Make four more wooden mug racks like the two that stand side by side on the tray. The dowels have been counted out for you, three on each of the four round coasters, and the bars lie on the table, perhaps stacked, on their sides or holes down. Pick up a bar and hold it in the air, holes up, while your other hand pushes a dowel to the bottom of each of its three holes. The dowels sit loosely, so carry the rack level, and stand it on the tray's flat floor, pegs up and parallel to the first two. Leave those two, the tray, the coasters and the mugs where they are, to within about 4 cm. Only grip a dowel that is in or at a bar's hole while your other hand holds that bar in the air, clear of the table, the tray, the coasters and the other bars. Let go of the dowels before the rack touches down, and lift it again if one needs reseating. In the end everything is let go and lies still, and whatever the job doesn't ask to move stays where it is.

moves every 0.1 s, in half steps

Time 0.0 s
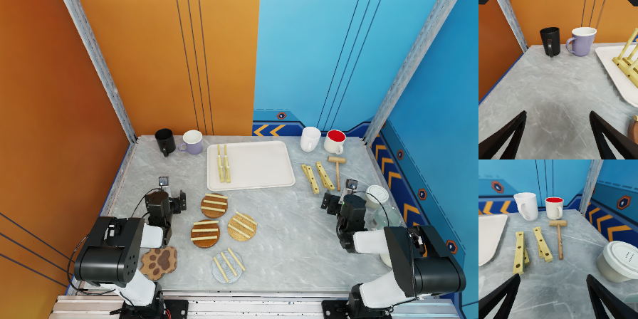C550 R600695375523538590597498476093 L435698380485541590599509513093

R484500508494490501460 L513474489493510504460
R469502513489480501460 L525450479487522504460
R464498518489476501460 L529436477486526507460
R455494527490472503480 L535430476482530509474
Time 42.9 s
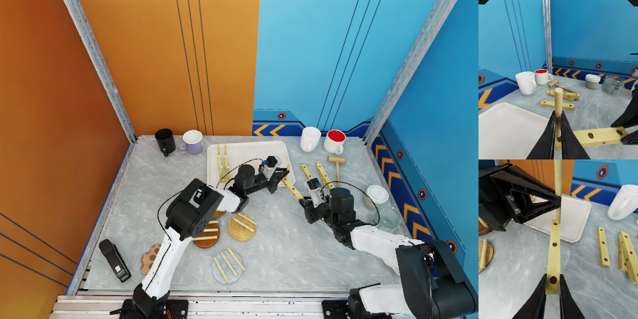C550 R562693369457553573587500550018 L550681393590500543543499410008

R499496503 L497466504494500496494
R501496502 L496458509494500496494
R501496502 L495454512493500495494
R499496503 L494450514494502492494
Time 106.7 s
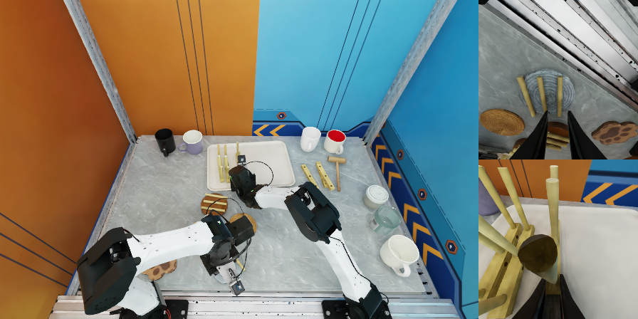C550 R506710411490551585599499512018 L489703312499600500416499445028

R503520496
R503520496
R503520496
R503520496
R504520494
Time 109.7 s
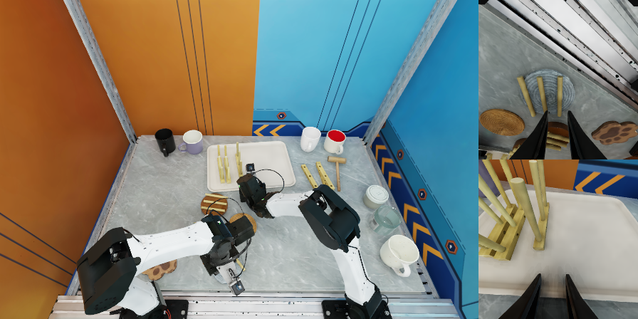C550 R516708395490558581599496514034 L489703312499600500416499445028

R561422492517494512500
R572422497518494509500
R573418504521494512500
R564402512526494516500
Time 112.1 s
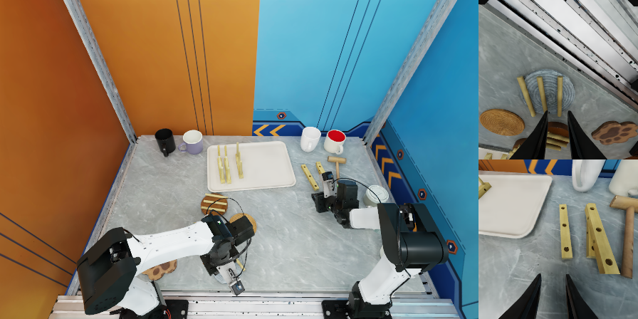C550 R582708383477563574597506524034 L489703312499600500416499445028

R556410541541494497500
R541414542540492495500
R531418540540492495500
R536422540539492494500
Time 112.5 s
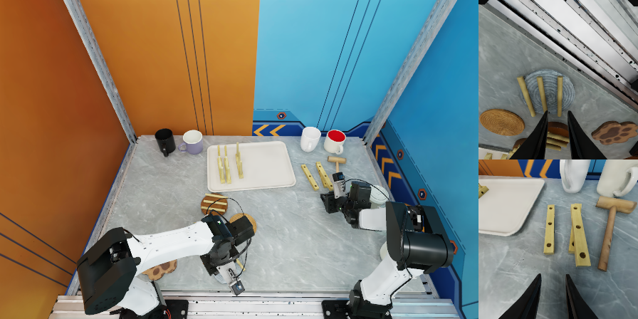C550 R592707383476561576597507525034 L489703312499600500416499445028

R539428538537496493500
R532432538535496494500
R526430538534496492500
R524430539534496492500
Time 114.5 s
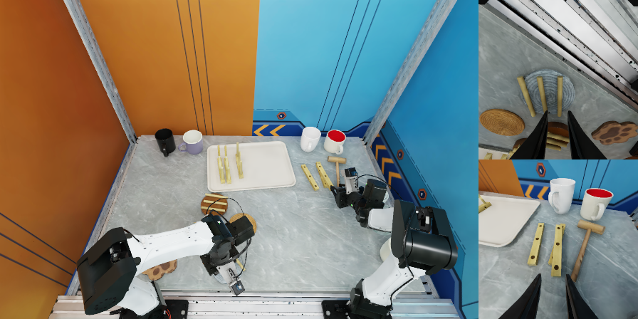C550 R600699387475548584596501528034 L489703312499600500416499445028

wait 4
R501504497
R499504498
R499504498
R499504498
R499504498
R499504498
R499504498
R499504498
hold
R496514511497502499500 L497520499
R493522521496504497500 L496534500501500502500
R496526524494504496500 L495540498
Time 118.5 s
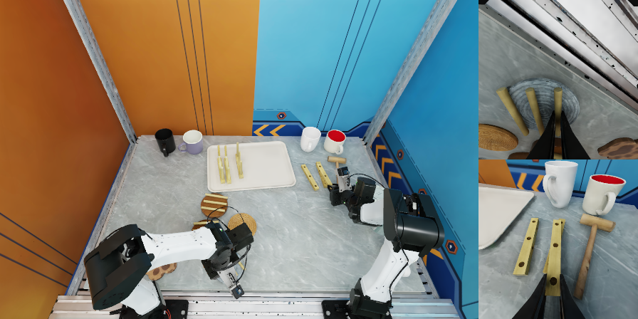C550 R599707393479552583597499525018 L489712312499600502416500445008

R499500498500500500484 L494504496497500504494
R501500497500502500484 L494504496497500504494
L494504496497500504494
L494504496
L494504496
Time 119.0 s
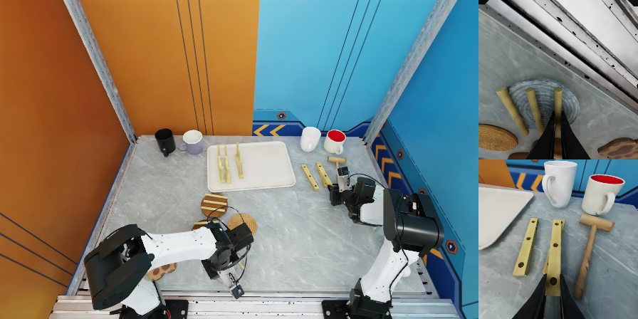C550 R599707394479552583597499525017 L489712312499600502416500445008

R497478495 L500478504491490491494
R494456492 L504452513483480479494
R477442476500498500490 L519436529478472469494
R463432462 L537424542475472459494
R448450445498496501490 L553428547476476456494
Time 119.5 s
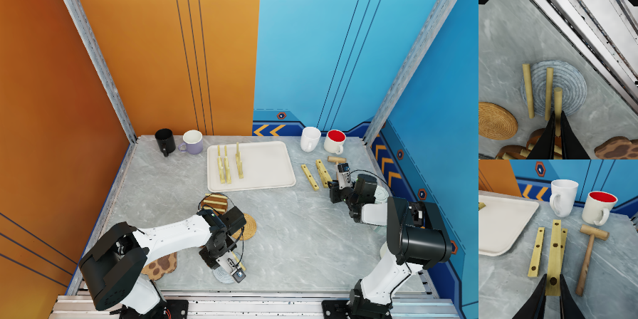C550 R596699392479549584597498526017 L489708317508600495425503434008

R442472433492496502490 L556438546477480458494
R447488435490498503490 L549454536478486464494
R449494434492498502490 L548458534479486466494
R449494434494500501490 L547456537480486465494
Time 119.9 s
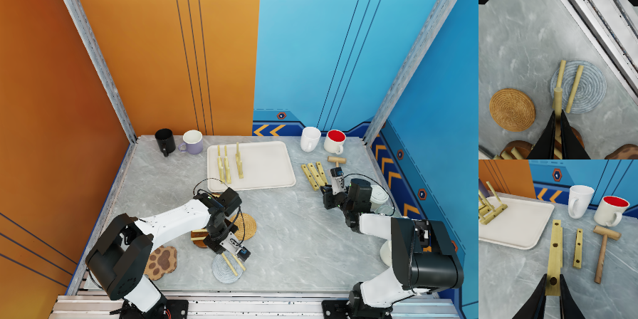C550 R584694382474550583595499530017 L495702326525596487436507424008

R445494431 L551452544481484462494
R444494432496500500490 L550450546481484462494
R446496433 L551448548481482462494
R451500433496502500490 L552448550483482462494
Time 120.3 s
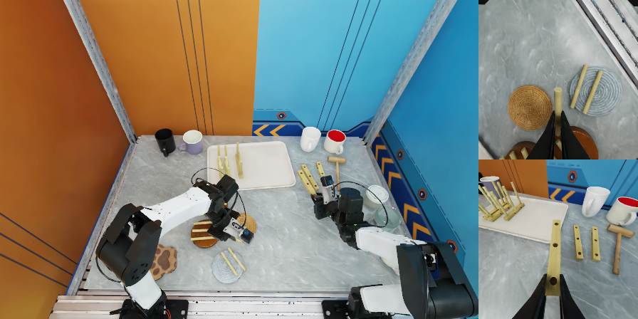C550 R573692371471550582594499534017 L500699334539591483444508417008

R451504433496504500490 L552446550483480462494
R453504434496504500490 L552446550483480462494
R454504436496504500490 L554444554485480461494
R479506457495508498490 L559438564483476457494
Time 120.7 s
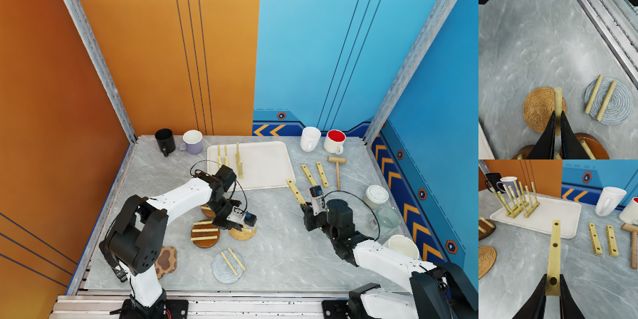C550 R561691361467549581592499538017 L506696341552583480455507411008

R503508479495510498490 L564434573481472454494
R519512493495512498490 L552440559487478460494
R518510496495510498490 L553438561486478458494
R513508496496506497490 L556434566484476454494
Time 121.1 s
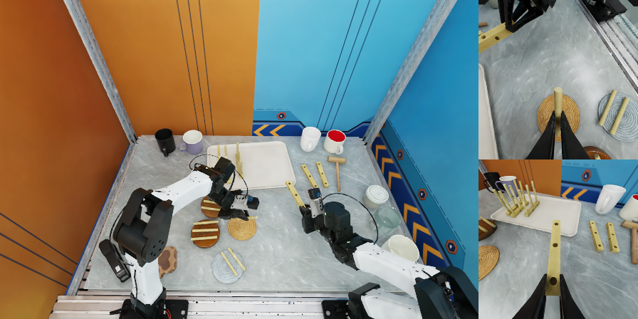C550 R561692360470550581593500535017 L512692349565574481468504405008

R512506496496504497490 L550438560487480460494
R510504497 L551434566487478457494
R505502497 L554428572487478455494
R504500498 L547432563491482460494
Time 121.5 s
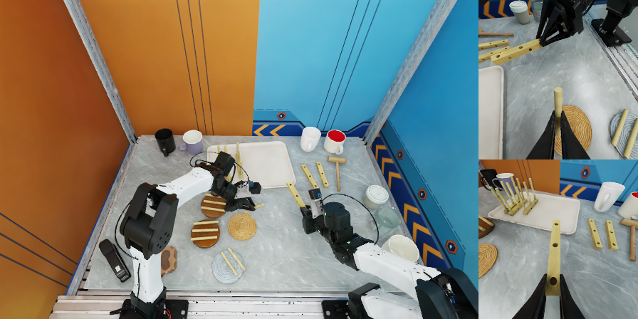C550 R562692359471552581594499535017 L518689358576562484480499402008

L547430572490480458494
L549426576487476455494
L544430565491482460494
L546424573490480458494
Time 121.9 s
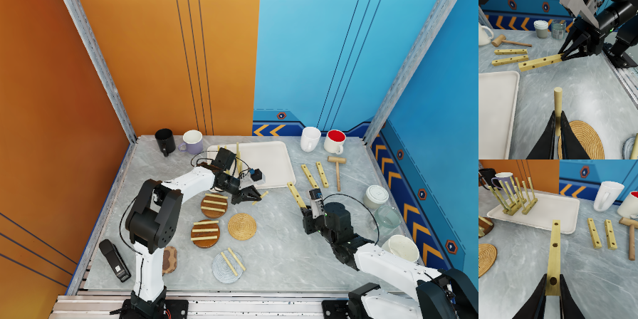C550 R562692359471552581594499534017 L523686366585551489492491401008

L548418579491478455494
L539422570495482460494
L541422573495480458494
L545420576493478454494
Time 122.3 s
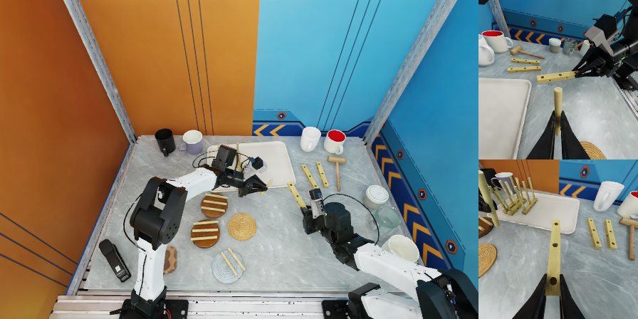C550 R562692359471552581594499534017 L529682375592538497503484401008

L550428573489474452494
L550436564488472450494
L550448546487470448494
L553450534490468449494
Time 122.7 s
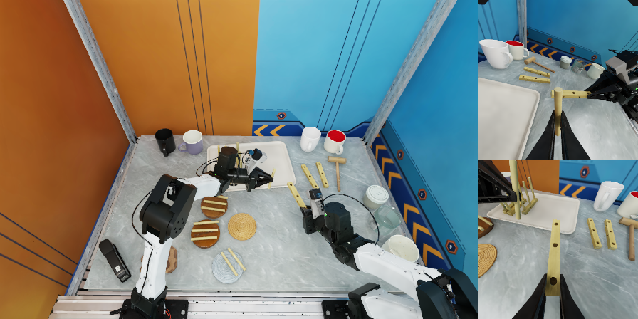C550 R562692359471552581594499534017 L535682383597522509515469406008

L551452526493468450494
L546446524497470454494
L528438524505478462494
L520440521509482469494
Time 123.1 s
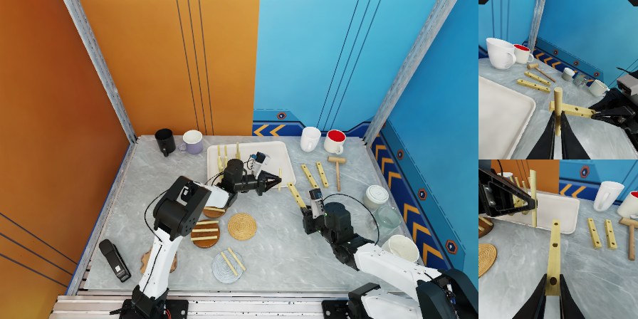C550 R562692359471552581594499534017 L542683385598509520522458412008

L518444518512486474494
L518454513512488479494
L517462507512492483494
L517462507513496487494
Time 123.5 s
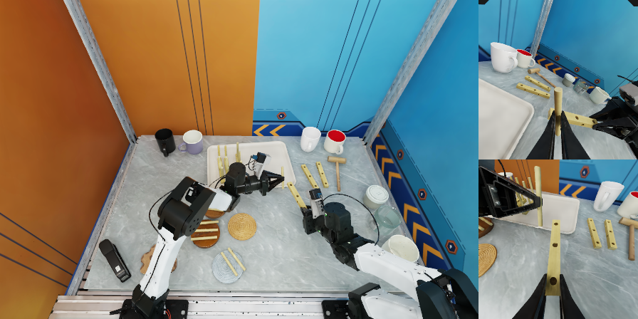C550 R562692359471552581594499534017 L545682386597504525524455414008

L515458508514496488494
L518458509514498488494
L521456510517498489494
L516454510517498489494
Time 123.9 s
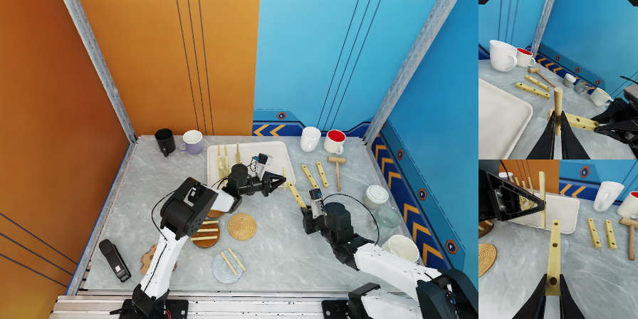C550 R562692359471552581594499534017 L547684386597504526524454415008

L511452508517498489494
L507452510517500489494
L504452509517500489494
L506452508517500489494
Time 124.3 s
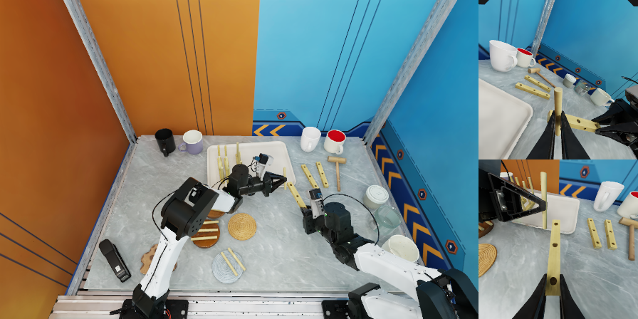C550 R562692359471552581594499534017 L547683386597503526525454414008

L506452508517500489494
L505456506515500490494
L502470504511500495494
L501486502505500497494
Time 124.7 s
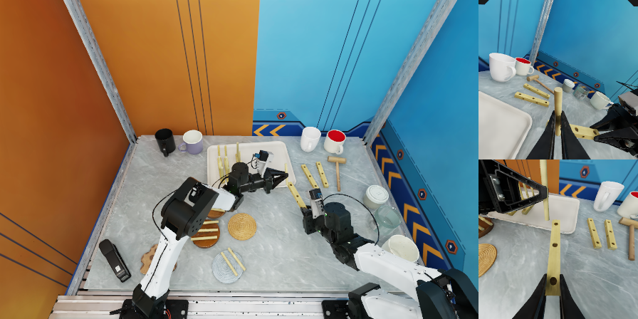C550 R562692359471552581594499534017 L548678387597498526523459412008

L500494500
L500496500
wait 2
L512500496
L523504493499500503494
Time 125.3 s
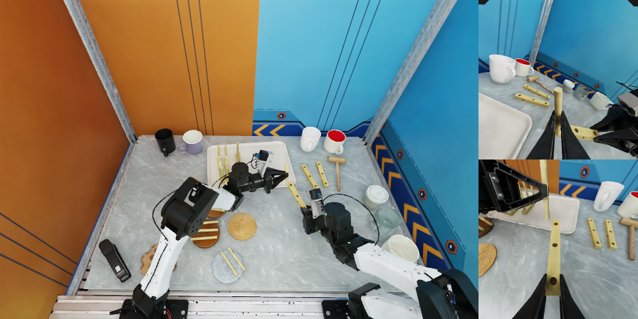C550 R562692359471552581594499534017 L548677387597497526523460411008

L529508495
L526518498
L514534502494498505494
L504548507492498506494
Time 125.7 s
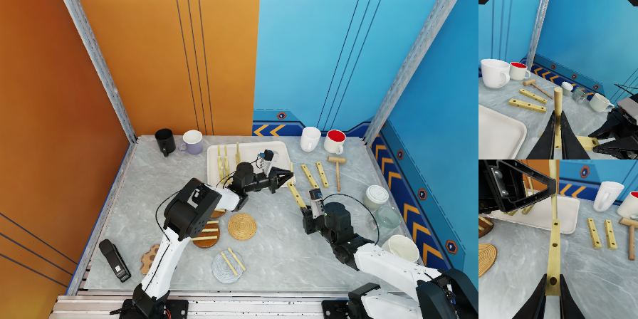C550 R562692359471552581594499534017 L552676386597496525522461410008

L500552504492498506494
L499552503494498505494
L499542503
L498534501
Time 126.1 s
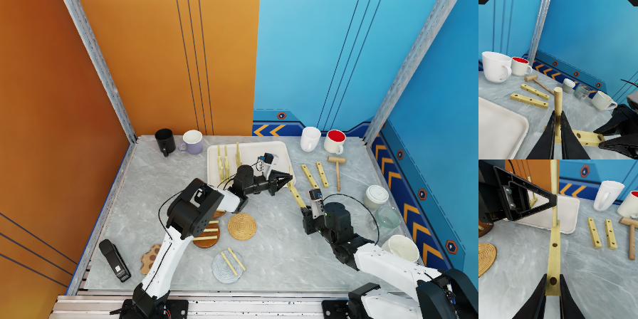C550 R562692359471552580594499534017 L552681386597497526522460411008

L499532503
L499532503495500503494
L499532503493500504494
L500530504493500504494
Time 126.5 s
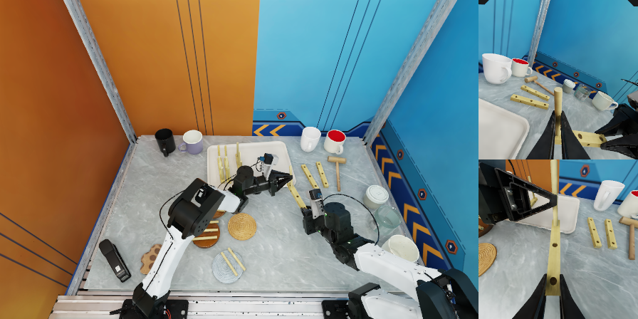C550 R562693359471552580594499534017 L552681386597496526522461410008

L498530505494500505494
L496528506492500506494
L495528507492500506494
L495528507492500506494
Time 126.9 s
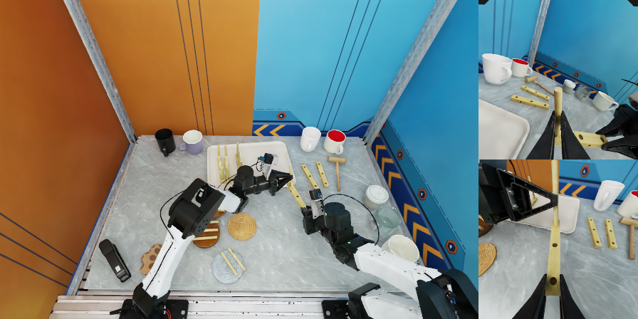C550 R562693359471552580594499534017 L553681387597495526522462410008

L495528507492500506494
L493530508492500506494
L492530511492500506494
L490532512492500506494
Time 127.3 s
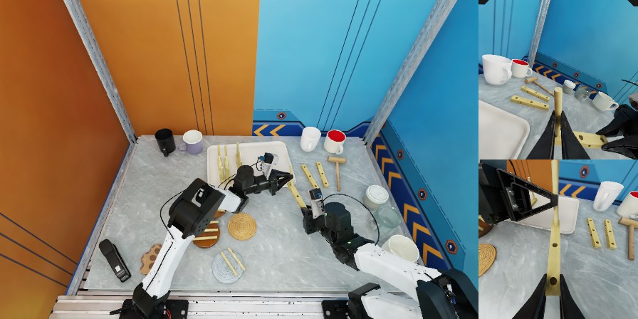C550 R563692359471552581594499534017 L553681387597495526522462410008

L492530511495500507494
L492532506497500508494
L496530500508500512494
L498530496517498516494
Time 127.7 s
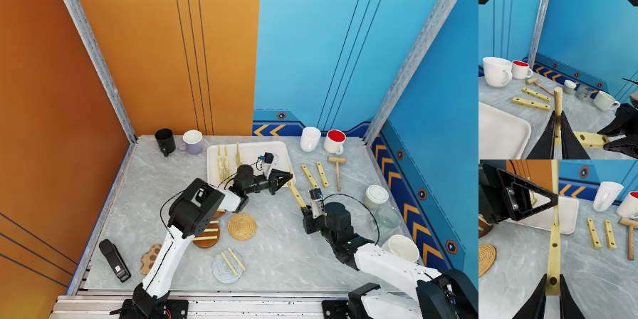C550 R563692359471552581594499534017 L553680387597495525522464409008

L500528491525498519494
L503528487529498521494
L502526486529498521494
L500524487527496522494
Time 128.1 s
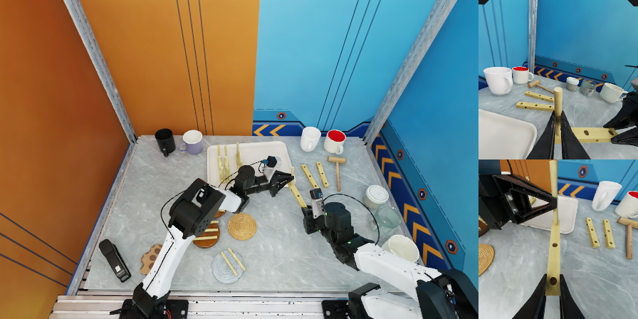C550 R563692359472552581594499533017 L554681386597496524523484404008

L498518487526496521494
L498512487523496520494
L496510491514496515494
L495508494506496513494
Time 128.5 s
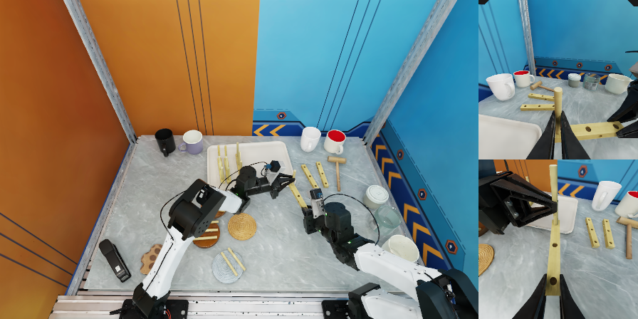C550 R563692359473552581594499533017 L554682384597498524524498403008

L494508496500496509494
L492508497496496509494
L492508497495496507494
L492508497492496506494
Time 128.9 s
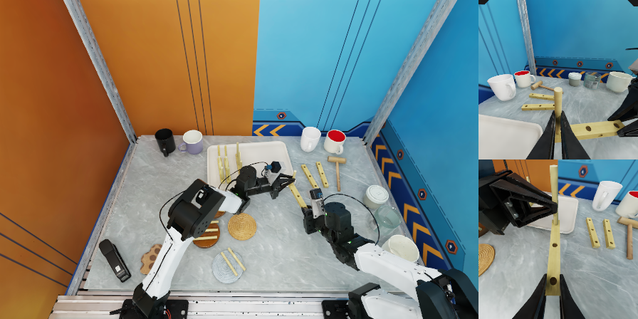C550 R563692359472552581594499534017 L554682384597500525525500403008

L495508498494496505494
L497508499495498503494
L497508499
L497508499
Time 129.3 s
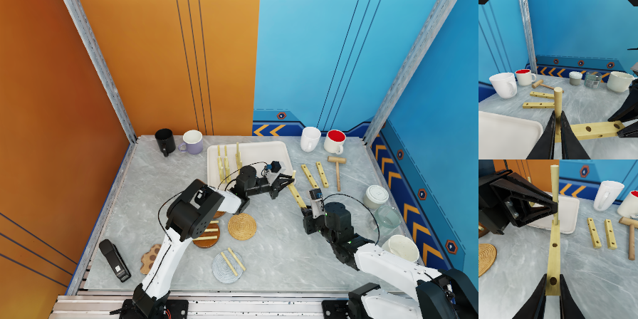C550 R563692359471552580594499534017 L554682384597501526526499403008

L499508498
L499508498
L500508500
L500508500
L500506500
L500506500
L500506500
L500506500
L500506500
L501506497
L501506497
L501506497
L500506500
L500506500
L500506500
L500506500499500503522
L500506500499500503522
L500504500500500500517
R500510496 L501490502
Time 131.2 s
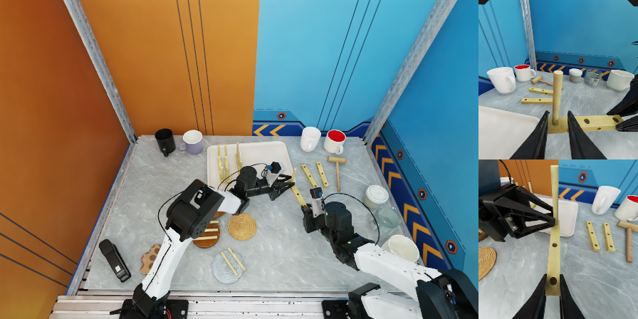C550 R563691360471549582594499534017 L553684384596505526526496404028

R501512493 L501486502507500496500
R502512495 L501486502507500496500
R501512493 L487484496506502499500
R501512493 L473486491508504503500
R502512495 L454486480511510513500
